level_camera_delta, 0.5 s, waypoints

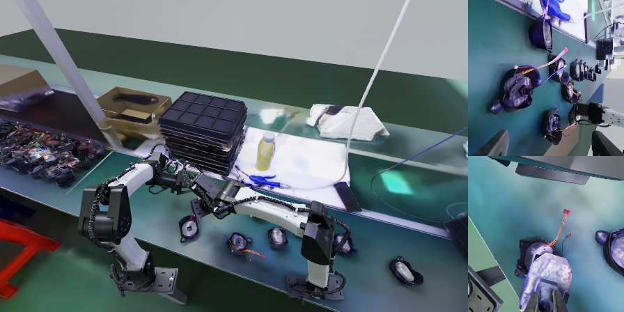R -124 663 338, -48 83 27, 79 28 54, 11. L -158 681 446, 89 46 6, 46 -87 -17, 67. Camera 831, 1 73 68, 100 -2 0

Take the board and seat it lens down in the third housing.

R548471515482521549489 L568489470452496465499
